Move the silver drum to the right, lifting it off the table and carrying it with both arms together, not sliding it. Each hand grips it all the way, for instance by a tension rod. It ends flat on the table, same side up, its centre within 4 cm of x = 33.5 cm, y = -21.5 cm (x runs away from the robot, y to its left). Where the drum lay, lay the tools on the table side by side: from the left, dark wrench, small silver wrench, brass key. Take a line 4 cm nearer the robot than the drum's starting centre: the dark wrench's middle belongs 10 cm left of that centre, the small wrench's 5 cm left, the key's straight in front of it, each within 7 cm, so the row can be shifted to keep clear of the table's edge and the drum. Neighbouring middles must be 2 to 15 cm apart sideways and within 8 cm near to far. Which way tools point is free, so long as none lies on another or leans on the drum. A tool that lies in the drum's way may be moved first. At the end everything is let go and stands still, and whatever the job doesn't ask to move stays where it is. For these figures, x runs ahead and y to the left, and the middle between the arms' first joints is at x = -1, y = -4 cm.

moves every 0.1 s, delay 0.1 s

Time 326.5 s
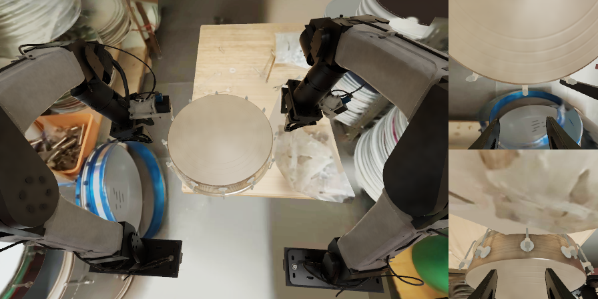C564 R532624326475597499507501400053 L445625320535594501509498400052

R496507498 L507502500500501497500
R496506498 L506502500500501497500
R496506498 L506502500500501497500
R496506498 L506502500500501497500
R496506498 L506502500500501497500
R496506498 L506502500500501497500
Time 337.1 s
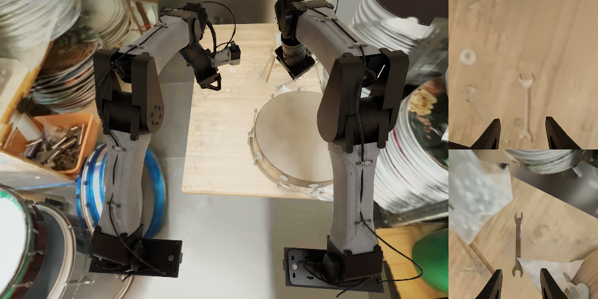C564 R548633380531589533550514415043 L487641376536592513525504403051

R501501522505497485500 L494501506
R501502518504497487500 L494499507
R502500515503497489500 L494499506
R504499511502498491500 L494499506
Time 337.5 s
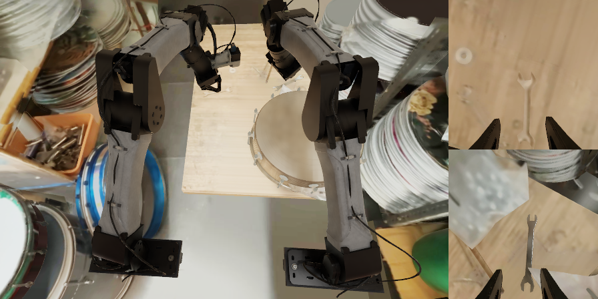C564 R545638384538585535555510417043 L487642376536592513525503403051

R506498508502499493500 L494499506
R507498505502500494500 L494499506
R507499504501500495500 L494499506
R506501504501500495500 L494499506
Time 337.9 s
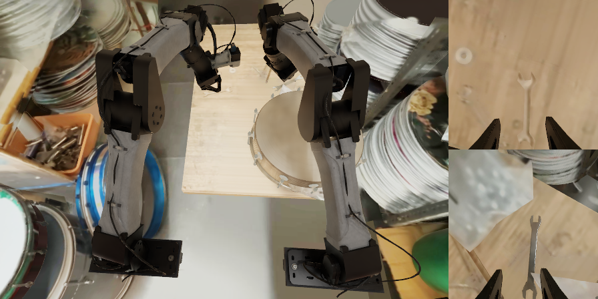C564 R545640385540584535556508417043 L487642376536592513525503403051

R506503504500500495500 L494499506
R506501504501500495500 L495499506
R506496505502500495500 L496499505
R505492505503499496500 L498498505
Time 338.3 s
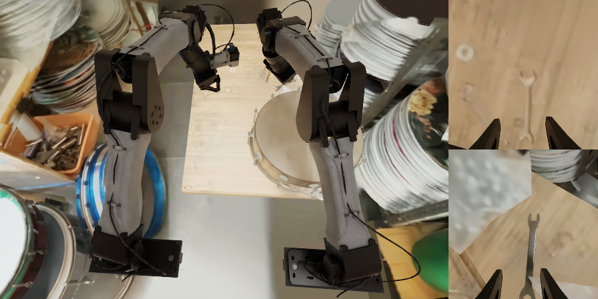C564 R545643385541585533556506417043 L486642376536592513526503404051

R505492505503499496500 L498497505
R505492505503499496500 L498498505
R505493503502500496500 L498497505
R506493503502500496500 L498497505
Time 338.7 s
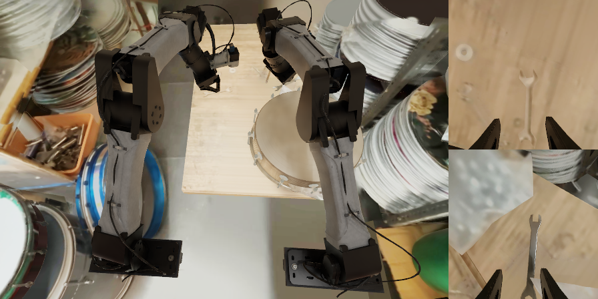C564 R545643385541585534556506417043 L486642376536592513526503404051

R505493503502500496500 L498497505
R505493503502500496500 L498497505
R506493503502500496500 L498497504
R505493503502500496500 L498497504
R505493503502500496500 L498497504
R506493503502500496500 L499497504
R506493503502500496500 L499497504
R506493503502500496500 L498498503
R505493503502500496500 L498498503
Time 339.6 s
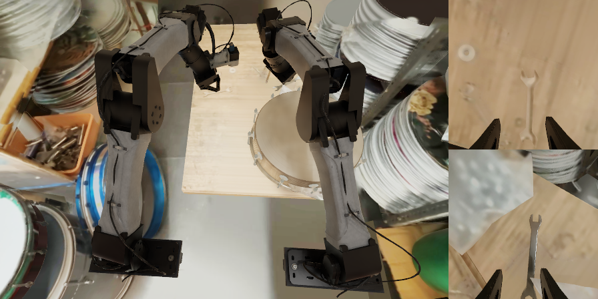C564 R545643386541585534556506417043 L486642376536592513526504404051

R505493503502500496500 L498498503
R505493503502500496500 L498498503
R504493503502499497500 L498498503
R504494503502499497500 L498498503
